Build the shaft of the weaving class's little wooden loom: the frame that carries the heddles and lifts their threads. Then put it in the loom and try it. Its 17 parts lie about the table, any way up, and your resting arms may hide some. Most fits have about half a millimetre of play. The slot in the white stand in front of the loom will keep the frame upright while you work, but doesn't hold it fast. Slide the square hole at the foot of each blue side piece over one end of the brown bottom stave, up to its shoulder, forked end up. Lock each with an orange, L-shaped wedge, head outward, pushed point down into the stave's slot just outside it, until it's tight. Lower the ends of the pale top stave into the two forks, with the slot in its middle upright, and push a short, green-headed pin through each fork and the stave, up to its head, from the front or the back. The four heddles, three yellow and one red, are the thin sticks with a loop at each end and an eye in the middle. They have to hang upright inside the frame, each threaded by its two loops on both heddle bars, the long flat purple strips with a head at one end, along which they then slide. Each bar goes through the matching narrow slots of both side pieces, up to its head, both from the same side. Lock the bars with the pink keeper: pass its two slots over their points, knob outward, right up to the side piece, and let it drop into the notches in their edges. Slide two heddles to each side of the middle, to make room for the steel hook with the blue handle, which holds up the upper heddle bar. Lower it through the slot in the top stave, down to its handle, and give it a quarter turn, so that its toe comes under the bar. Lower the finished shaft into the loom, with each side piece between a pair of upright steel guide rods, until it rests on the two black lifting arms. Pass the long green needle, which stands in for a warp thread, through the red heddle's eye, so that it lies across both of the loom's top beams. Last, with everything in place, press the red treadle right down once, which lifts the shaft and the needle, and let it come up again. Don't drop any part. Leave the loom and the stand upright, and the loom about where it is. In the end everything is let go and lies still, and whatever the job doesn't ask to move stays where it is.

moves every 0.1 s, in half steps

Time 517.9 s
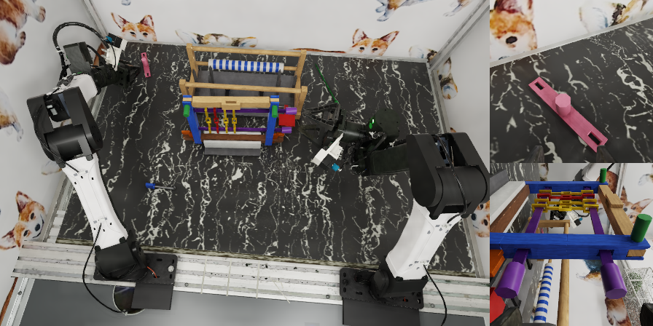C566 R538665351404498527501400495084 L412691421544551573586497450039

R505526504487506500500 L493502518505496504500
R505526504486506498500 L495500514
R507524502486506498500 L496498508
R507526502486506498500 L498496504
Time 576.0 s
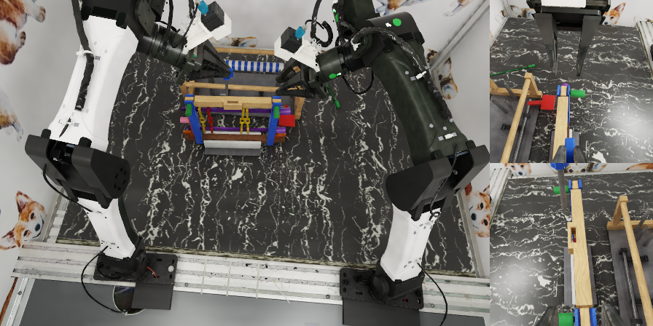C566 R518632353419559503505501600032 L494620352585552497499495400006

R491504502495498504500 L520522512504506492494
R494500502 L517512512505506491494
R496498498 L516504511507504492494
L513494507507504492494
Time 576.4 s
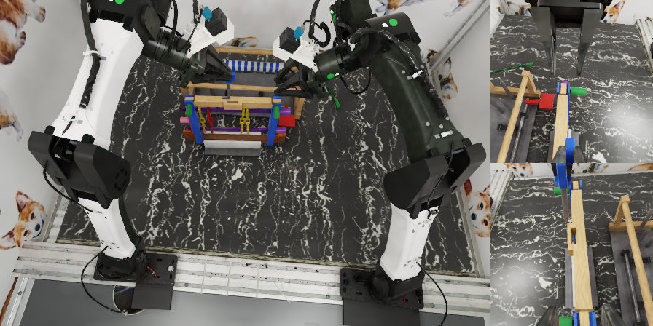C566 R517633353419558502504502600032 L495622352585553496499494400006

R497498500 L513494507507504492494
L512494506507504492494
R497498500 L511494507507504492494
L511494507505504491494
L511496507504504492494
L511496507504504492494
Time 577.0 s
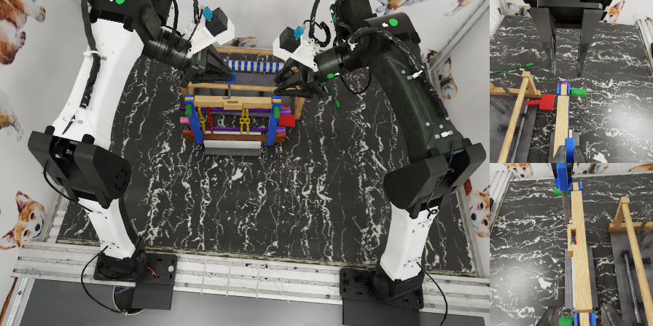C566 R517632353419558502504502600032 L495622352585552496498495400006

L511496507505504494494
L511496507505504494494
L511496507504504492494
L511496507504504492494
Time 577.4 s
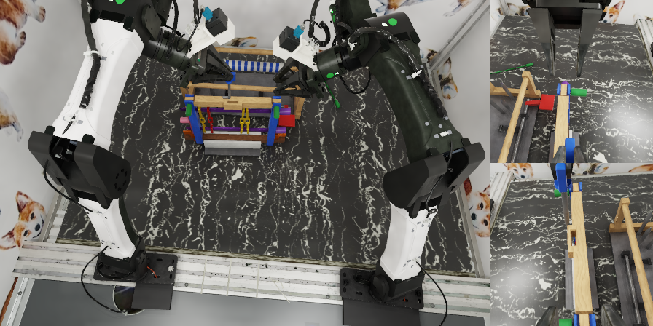C566 R517632353418558502504503600032 L495622352585552496498495400006

L511496507504504492494
L511496507504504492494
L511496507504504492494
L511496507505502494494
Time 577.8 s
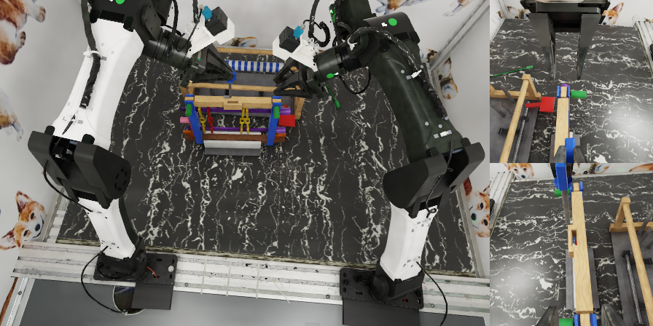C566 R517632353419558502504503600032 L495622353586551496497496400006

L508500507
L506502505
L502502503
hold
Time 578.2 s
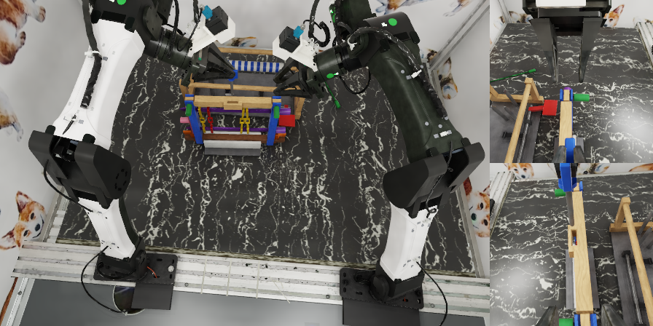C566 R517632353419558502504503600032 L496621353587550496497498400006

hold
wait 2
L500500500497498500494
L503504500
L503506500
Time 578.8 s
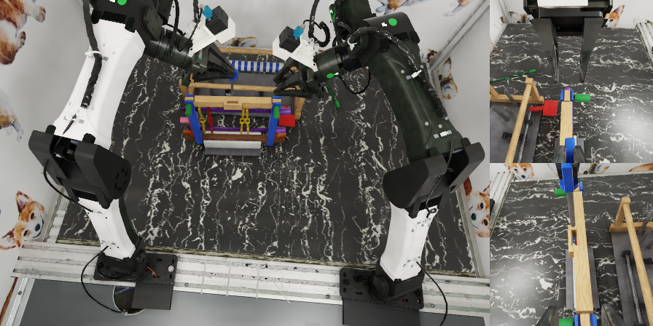C566 R517632353419558502504503600032 L496622354587550496497497400006

L504510502
L507510502500500497494
L507512502
L506510501
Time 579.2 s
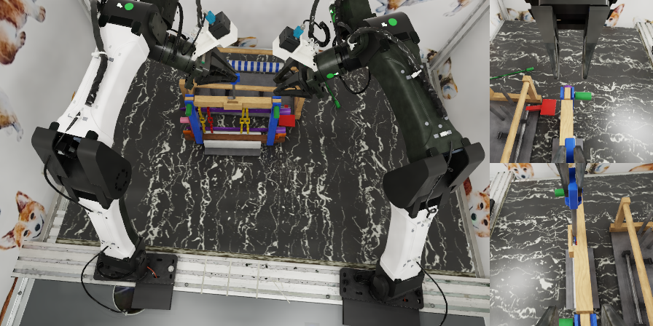C566 R517632353419558502504503600032 L497626354587549495497495400006

L504500499
L504498495503502498494
L504496492
L503494490
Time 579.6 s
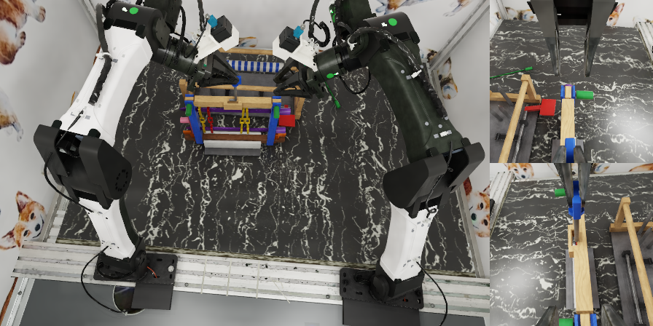C566 R517632353419558502504503600032 L498628354587549494496495400006

L501492492
L499492493
L499492493
L499492493
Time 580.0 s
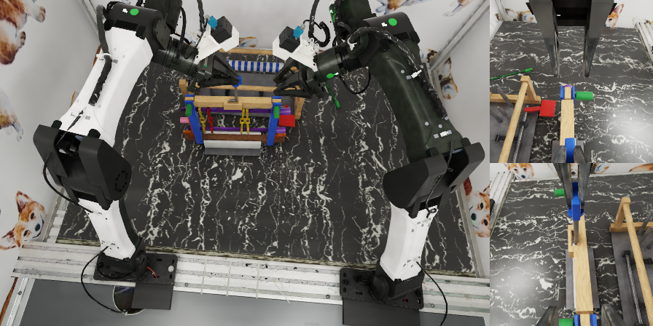C566 R517632353419558502504503600032 L498628354587548494496495400006

L499492493
L499492493
L498492494
L498492497
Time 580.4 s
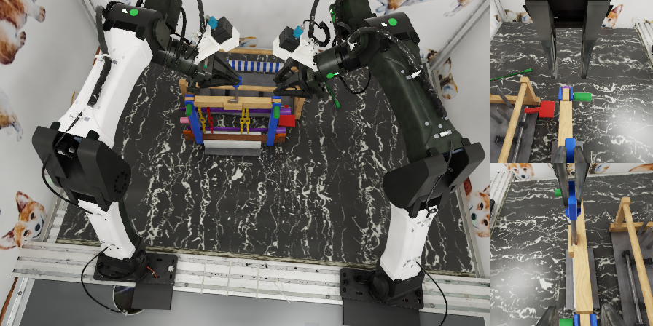C566 R517632353419558502504503600032 L498627354587548494496496400006

L496496498
hold
hold
hold
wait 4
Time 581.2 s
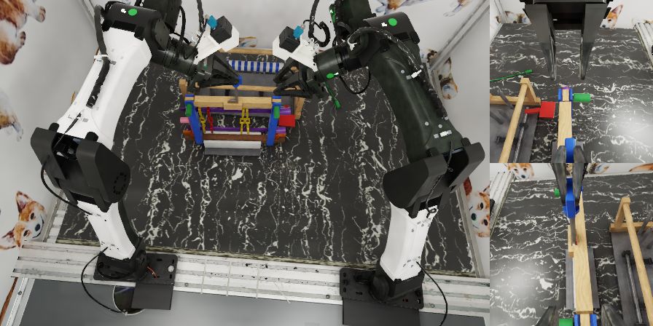C566 R517632353419558502504503600032 L498627353588548494496496400006

hold
L502506499
L503512500
L502516503
L502516509504498502494
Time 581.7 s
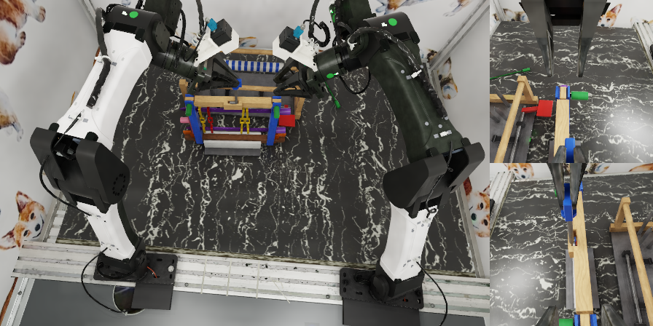C566 R517632353419558502504503600032 L498628353587548494496495400006

L500518510505498504494
L500524513504498505494
L501528514502498506494
L499534516501496507494
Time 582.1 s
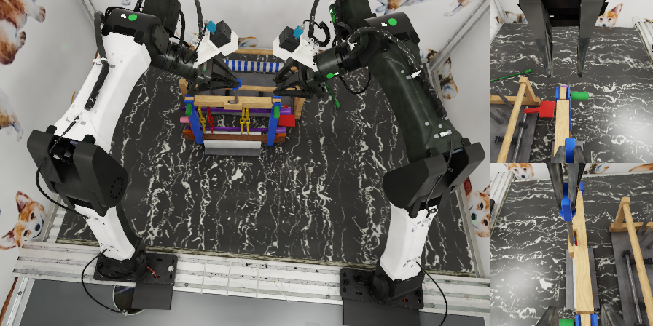C566 R517632353419558502504503600032 L498628352588548495495498400006

L499536516501496507494
L499542516499496508494
L498548517497496510494
L498554517496496511494
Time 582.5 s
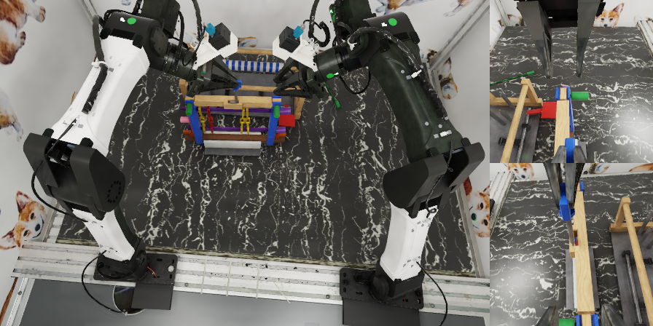C566 R517632353419558502504503600032 L498628352588547496495501400006

L498554517493496511494
L498560520491496512494
L496566521491496512494
L500500500500500500494
